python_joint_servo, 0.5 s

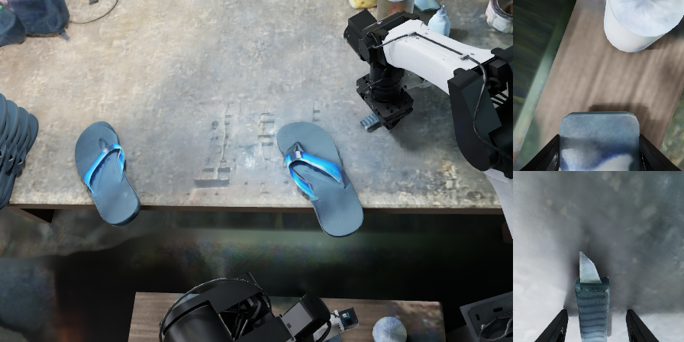R joints 12 135 108 -64 0 89, 438 -220 184, -2 0 -100, -98 -21 2, 56. L joints -70 124 24 34 8 14, 72 38 42, 0 -42 -91, -100 -5 2, 69. Camera -9 -4 1031, 44 7 -90, -25 -95 -20
right.servo_j([0.202, 2.351, 1.880, -1.116, -0.001, 1.560])
right.gripper.move(0.056)
left.servo_j([-1.229, 2.172, 0.421, 0.586, 0.139, 0.252])
left.gripper.move(0.069)

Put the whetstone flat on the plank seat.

left.servo_j([-1.239, 2.234, 0.441, 0.698, 0.160, 0.275])
left.gripper.move(0.028)
